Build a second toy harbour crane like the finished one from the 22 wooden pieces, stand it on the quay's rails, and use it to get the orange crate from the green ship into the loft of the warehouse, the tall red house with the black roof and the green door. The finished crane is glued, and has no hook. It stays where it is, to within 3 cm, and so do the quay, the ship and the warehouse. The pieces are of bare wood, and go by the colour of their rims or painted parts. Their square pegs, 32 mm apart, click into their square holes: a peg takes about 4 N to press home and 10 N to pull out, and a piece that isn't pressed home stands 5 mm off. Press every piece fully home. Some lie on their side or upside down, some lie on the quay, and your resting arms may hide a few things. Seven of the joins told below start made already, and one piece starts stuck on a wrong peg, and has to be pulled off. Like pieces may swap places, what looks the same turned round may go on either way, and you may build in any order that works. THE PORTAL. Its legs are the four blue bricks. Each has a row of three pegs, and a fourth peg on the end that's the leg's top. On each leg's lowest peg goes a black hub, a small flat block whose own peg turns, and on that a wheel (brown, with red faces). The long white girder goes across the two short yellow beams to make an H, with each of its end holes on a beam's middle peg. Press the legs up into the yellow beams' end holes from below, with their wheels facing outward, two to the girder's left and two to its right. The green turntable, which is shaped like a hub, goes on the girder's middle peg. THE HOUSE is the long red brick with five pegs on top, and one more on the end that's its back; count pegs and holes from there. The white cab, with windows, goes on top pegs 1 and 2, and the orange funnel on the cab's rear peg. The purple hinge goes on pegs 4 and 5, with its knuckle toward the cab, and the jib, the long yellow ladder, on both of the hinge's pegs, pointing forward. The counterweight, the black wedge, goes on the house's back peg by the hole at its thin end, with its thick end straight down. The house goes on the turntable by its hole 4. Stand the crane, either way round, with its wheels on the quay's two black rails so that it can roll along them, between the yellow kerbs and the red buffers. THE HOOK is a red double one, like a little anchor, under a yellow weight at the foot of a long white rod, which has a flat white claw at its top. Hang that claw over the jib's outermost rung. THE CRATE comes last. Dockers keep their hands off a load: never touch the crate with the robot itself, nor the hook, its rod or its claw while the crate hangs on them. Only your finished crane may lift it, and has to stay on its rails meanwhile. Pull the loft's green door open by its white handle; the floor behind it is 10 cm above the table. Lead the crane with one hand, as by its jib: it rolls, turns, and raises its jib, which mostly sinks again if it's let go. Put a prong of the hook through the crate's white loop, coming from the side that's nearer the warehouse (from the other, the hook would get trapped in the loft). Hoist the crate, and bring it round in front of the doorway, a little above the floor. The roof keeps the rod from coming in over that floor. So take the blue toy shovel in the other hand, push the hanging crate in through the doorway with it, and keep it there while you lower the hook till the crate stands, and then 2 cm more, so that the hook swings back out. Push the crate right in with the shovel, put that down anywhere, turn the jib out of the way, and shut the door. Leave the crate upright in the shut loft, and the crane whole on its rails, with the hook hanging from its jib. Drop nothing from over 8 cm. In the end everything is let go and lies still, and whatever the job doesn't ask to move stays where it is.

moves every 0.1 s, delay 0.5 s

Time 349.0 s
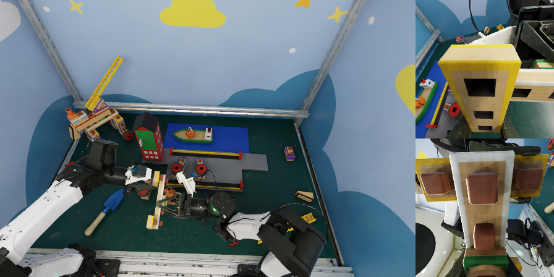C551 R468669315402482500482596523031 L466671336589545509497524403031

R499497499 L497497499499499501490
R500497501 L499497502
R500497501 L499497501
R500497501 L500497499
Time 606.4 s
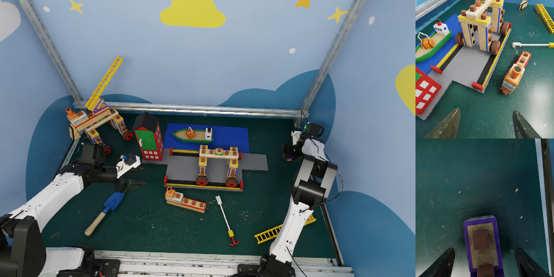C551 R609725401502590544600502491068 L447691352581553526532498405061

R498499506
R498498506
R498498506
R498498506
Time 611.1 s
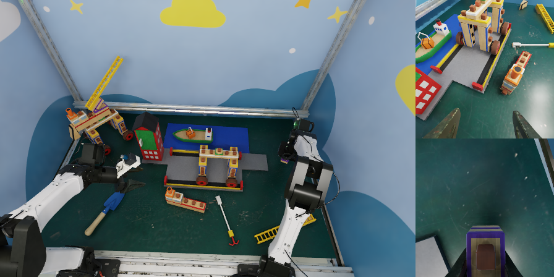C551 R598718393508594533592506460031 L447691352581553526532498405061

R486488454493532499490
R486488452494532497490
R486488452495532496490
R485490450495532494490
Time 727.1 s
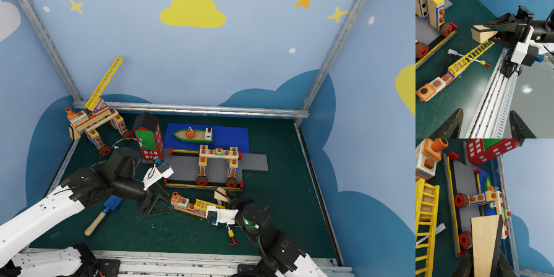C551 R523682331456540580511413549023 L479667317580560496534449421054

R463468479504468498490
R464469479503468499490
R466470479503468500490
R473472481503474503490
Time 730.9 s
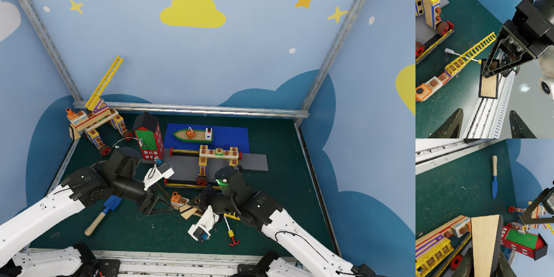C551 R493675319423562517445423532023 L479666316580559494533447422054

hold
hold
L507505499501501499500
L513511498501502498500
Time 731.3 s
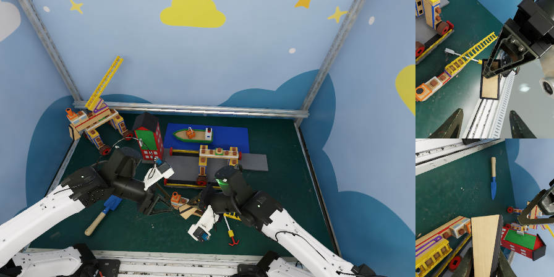C551 R493674319422561516446422532023 L479666316580559494533447422054

L519517497501502497500
L521523497501502498500
L516517500
L515513503502499498500
L513511504503499498500
L512513503
L511513503
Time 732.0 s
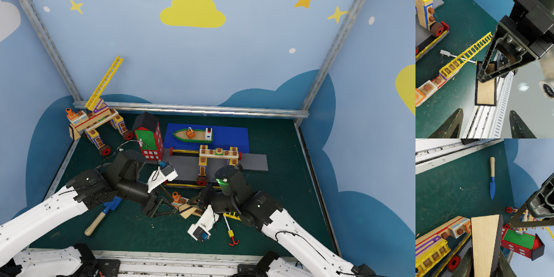C551 R493674319422560516446422531023 L482669314581558491530447421054

L510512503
L509512503
L506511502
L506511503
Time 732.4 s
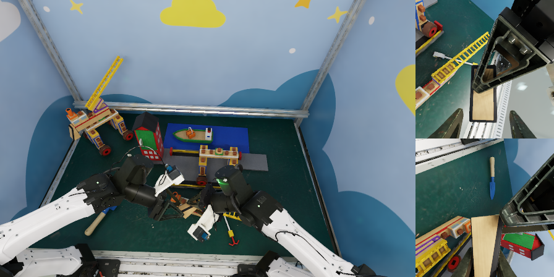C551 R493674319422560517446422531023 L487672314582556490527446420054

L506511502
L506511502
L504511502
L502509502
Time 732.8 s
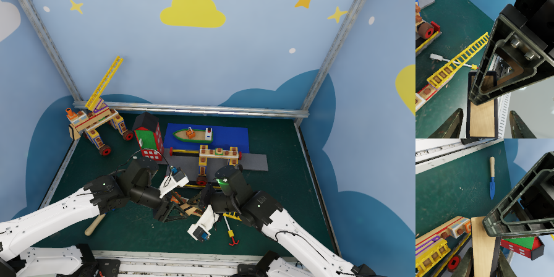C551 R493674319422560517446422531023 L490674313582556490527446420054

L500508502
L500508501
L500509501
L500509501
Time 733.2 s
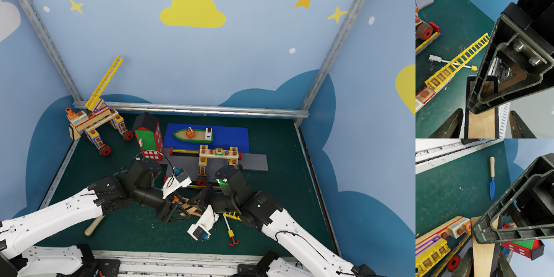C551 R493674319422560517446422531023 L492675313582556490527446420054

L499509501
L499508501
L499508501
L499508501
L499508501
L499508501
L499508501
L499511502501498501500
L499512502501497501500
L500508502
L501502502
L501495501
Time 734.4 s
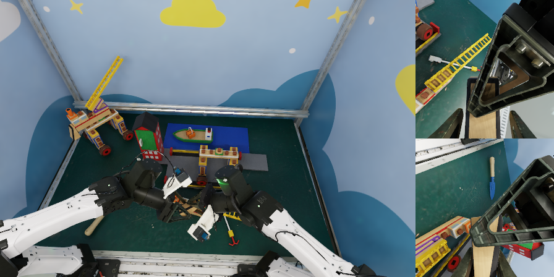C551 R493674319422560517446422531023 L492675314582556490527446420054

L501493500501501499500
L501493499
L501493499
L501493500
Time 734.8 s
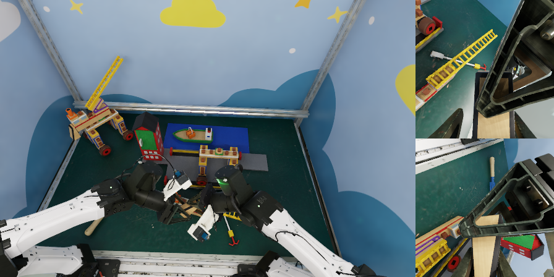C551 R493674319422560517446422531023 L492679314581557492529447421054

L501493500
L501493500
L501493499
L501493499
L501494500
L500495499
L500495499
L500495499
L501495500
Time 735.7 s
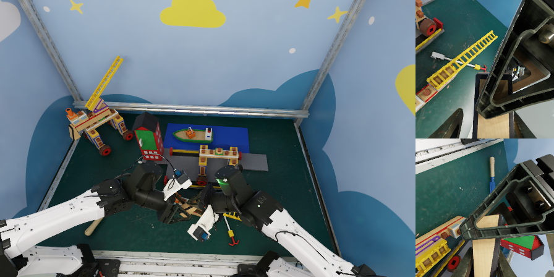C551 R493674319422560517446422531023 L492678314582557492530447421054

L501495500
L501495500
L500496499
L500497499
L500497499
L500497499
L500497499
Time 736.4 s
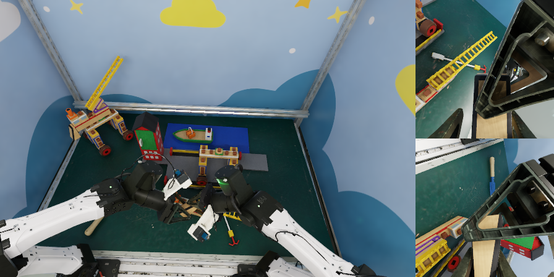C551 R493674319422560517446422531023 L492678314582557492530447421054

L500497499
L501497499
L500497500
L500498500
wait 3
L500499499500500499460
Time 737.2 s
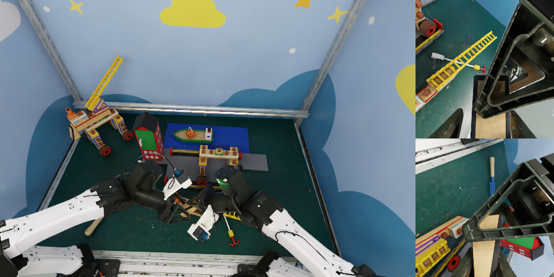C551 R493674319422560517446422531023 L492677314582557492529447421054

L500499499500500500460
L500499500501500500464
L499501502501499501470
L499501502501499501470
L499501502501499501470
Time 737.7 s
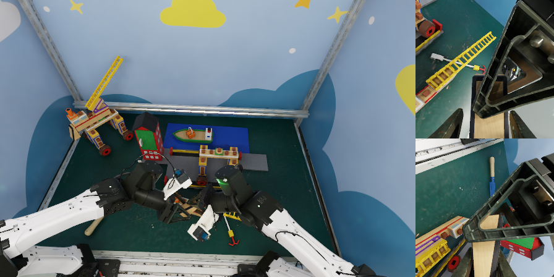C551 R493674319422560517446422531023 L492677314582557492529447420045

L499501502
L499501502
L499501502
L499501502
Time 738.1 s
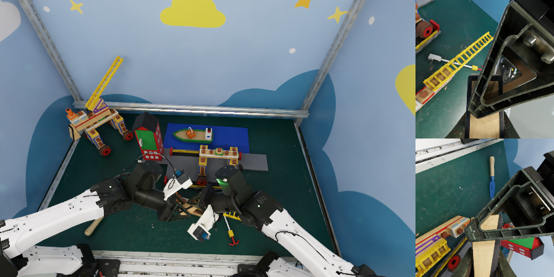C551 R493674319422560517446422531023 L492677313582556491527446420031

L499501502
L499501502
L499501502
L499501502
L499501502
hold
R500500499500500500526
R500500499500500500526
R500501499500500500521
L501499499
L502498498
L502498498
R510494498 L501498499
R520487496 L501498499
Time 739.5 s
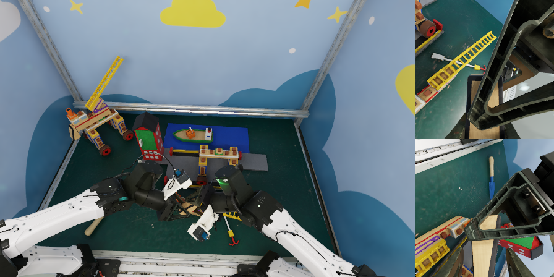C551 R493673319422560517447421531047 L492677314581558492529448420031

R529479495500502499500 L501498499
R533473493500503499500 L502498498
R528477495497508497500 L501498499
R525487497493513495500 L501498499
R519499500488517493500 L496498503504500497490
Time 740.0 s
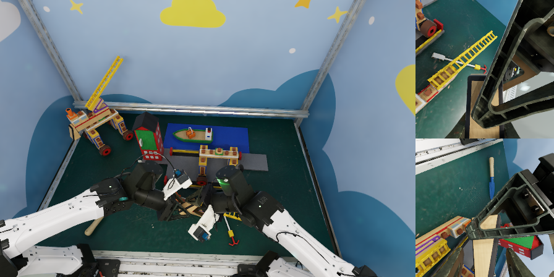C551 R494673319422560517447422532048 L492677314581558493530448420031

R517505506486521493500 L492497505509500495490
R515508511485524493514 L485497509515500494490
R513509513485525493514 L480498514519499493490
R511509514485525494508 L479498517521498492490
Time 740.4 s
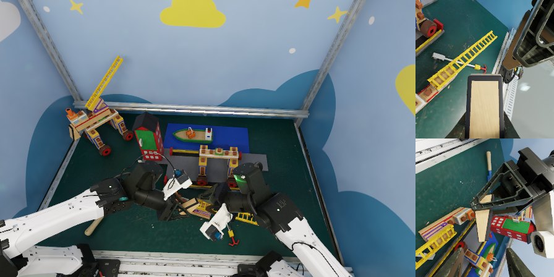C551 R503666317423560522449422536048 L492677314581558493530448420031

R509509514485525494500 L480498518522498492490
R508510515485525495500 L481497518523498492490
R506511515485525496500 L481496518524498492490
R505512515485524496500 L481495518524497492490
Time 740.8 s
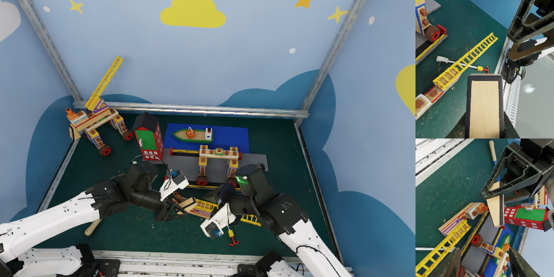C551 R508668318430567525454431555057 L489677315583556497528454416031

R504512514485524497500 L480495518524497492490
R503514514484523497500 L480494518524497492490
R503514514485523497500 L480493518525497492490
R502515514484523497500 L481493516525498492490
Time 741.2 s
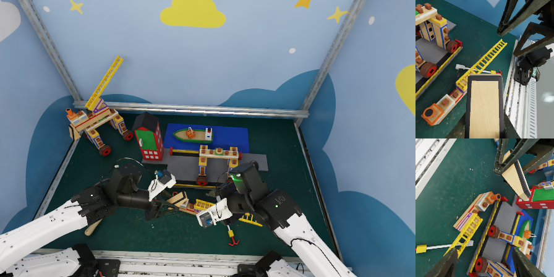C551 R510673320440575527465444575062 L482677320586549510528469409031

R501515514484523497500 L482492515525499492490
R500516514484523497500 L482491514524499492490
R500516515484523497500 L482489513525499492490
R499517516484523497500 L481488511525500492490
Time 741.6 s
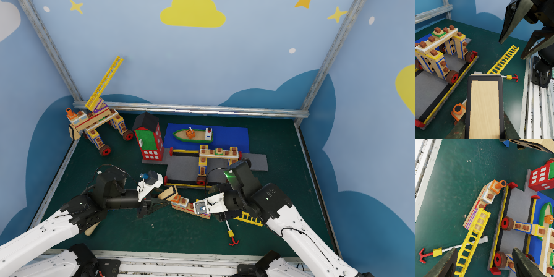C551 R511679323446580526479457588062 L475677325588541522531485406031

R498519517485522498500 L481488510526501492490
R496521515487520498500 L485488508523502493490
R495519514490516499500 L490489504520503494490
R494518512492513499500 L494489501517504495490
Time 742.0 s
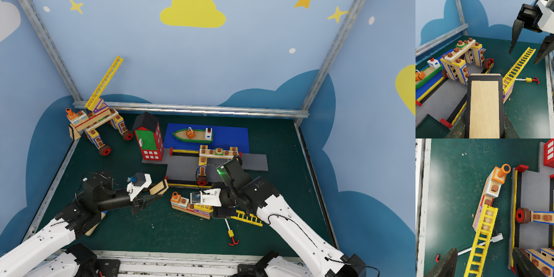C551 R511687325454587519499478597062 L467677332588529537537505407031

R495516510494510499500 L495492499513504496490
R496515507496506499500 L498495498509504497490
R497514504497504499500 L500497496505503498490
R497514502 L501500496503503499490
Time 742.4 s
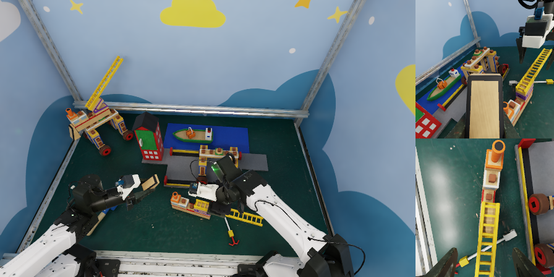C551 R510694328460591513519495598062 L460676337588515545542521412031

R497514502 L500502496
R497514502 L500503496
R497514502 L500503496
R497512501 L500503497
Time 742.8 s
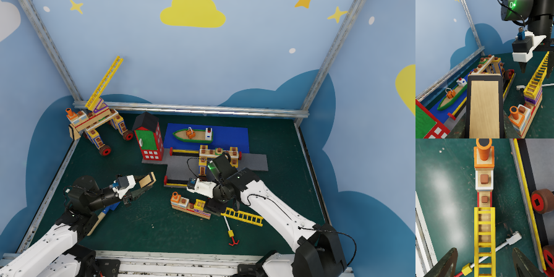C551 R509698330461591511527500596062 L459673338589507545542530414031

R497509501 L500503497
R498507501 L500503497
R499506500 L500503497
R500506500 L500503497
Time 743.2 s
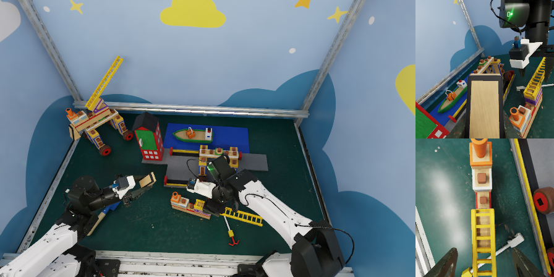C551 R508701331461591511530501596062 L459673338589507545541531414031

R500506499 L499503497
R500506499 L499503498
R500506499 L499504498
R501506500 L499504498
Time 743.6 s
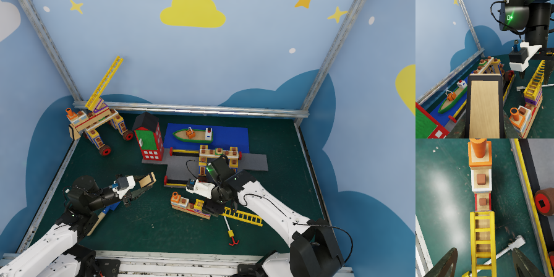C551 R508702331460591511530501595062 L459673338589506545541531414031

R501506500 L499504498
R501506500 L499504498
R501505500 L499504498
R501504500 L500503498
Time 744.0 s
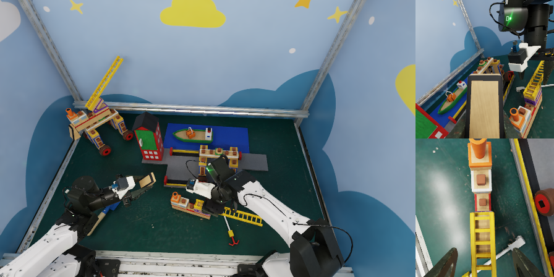C551 R507702331460591512530501595062 L459672338590506544540532414031

R501504500
R501504500
R501504500
R501504500
